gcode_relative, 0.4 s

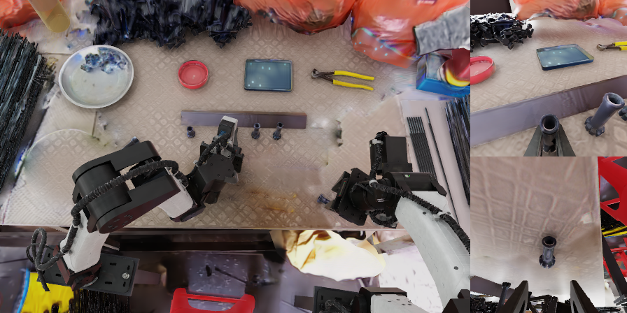R 227 -214 56, 11 36 -93, -96 29 0, 41. L 366 35 30, 95 -17 -27, -18 -98 1, 13. Camera 8 -14 853, 34 4 -94, 14 -99 1

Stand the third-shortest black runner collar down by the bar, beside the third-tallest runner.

T1 G91 G1 X1.5 Y0.6 Z-17.9 A-0.1 B-0.2 C0.1 S41.7
T2 G91 G1 X0.2 Y1.1 Z-0.8 A0.3 B-0.3 C0.1 S42.0
